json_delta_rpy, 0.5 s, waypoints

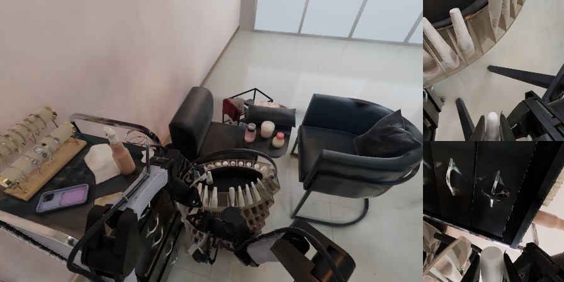R 270 69 382, 44 86 -26, -8 32 94, 22. L 318 45 399, -9 -55 -83, -59 -65 49, 14. Camera -58 2 1111, 70 -2 -71, -5 -100 -2

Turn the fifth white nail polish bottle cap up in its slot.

{"right": {"position": {"x": -0.2, "y": 0.2, "z": 0.1}, "grip": 0.42}, "left": {"position": {"x": -0.4, "y": 1.3, "z": 1.9}, "rotation": {"roll": -0.2, "pitch": -0.3, "yaw": 0.0}, "grip": 0.07}}
